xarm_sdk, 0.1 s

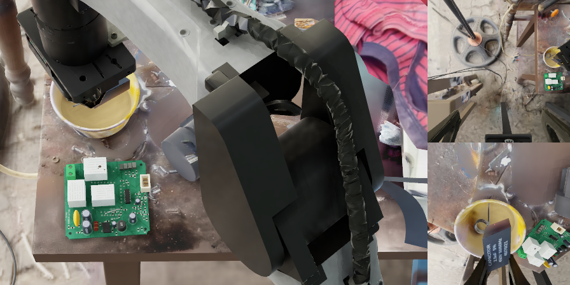R 372 40 68, 1 -4 -100, -84 -55 1, 24. L 275 269 305, 46 -1 -89, 0 -100 1, 93. Camera 1 -12 712, 44 -10 -89, -4 -99 9
right.set_servo_cartesian([372.2, 40.2, 67.7, 179.3, -2.0, -56.8])
right.set_gripper_position(222)
left.set_servo_cartesian([275.5, 269.4, 305.3, 179.7, -27.2, -0.1])
left.set_gripper_position(850)

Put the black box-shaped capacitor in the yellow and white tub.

right.set_servo_cartesian([370.8, 42.8, 42.4, 178.9, -1.9, -58.5])
right.set_gripper_position(124)
left.set_servo_cartesian([275.5, 269.4, 305.4, 179.7, -27.2, -0.1])
